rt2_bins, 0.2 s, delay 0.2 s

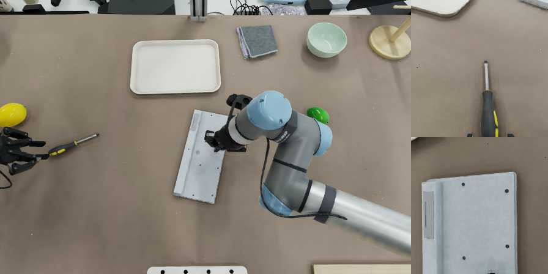R 449 -62 29, 6 29 -96, -21 -93 -29, 0. L 438 452 44, 26 -55 -79, -90 -43 0, 42. Camera 190 -15 789, 36 -1 -93, -1 -100 1

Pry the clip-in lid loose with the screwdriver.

0 128 128 128 128 128 128 255 129 126 126 126 128 130 134
